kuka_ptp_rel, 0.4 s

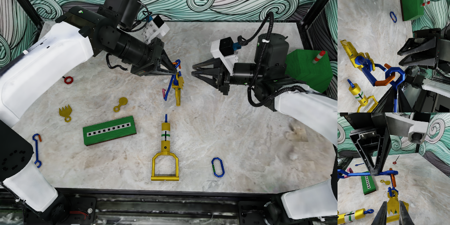R joints 11 93 51 17 -67 -24, 354 -80 208, 18 97 -17, 98 -18 0, 16. L joints -29 108 100 -53 43 -27, 336 -8 232, -2 -77 -63, -24 -61 75, 6. Camera -2 -18 698, 42 3 -91, 2 -100 -2

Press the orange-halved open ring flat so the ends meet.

R: PTP_REL {A1 0.03, A2 0.04, A3 -0.07, A4 0.31, A5 -0.01, A6 0.12}
R: GRIP(15.0)
L: PTP_REL {A1 -0.13, A2 -0.01, A3 0.01, A4 0.12, A5 0.14, A6 -0.05}
L: GRIP(0.0)
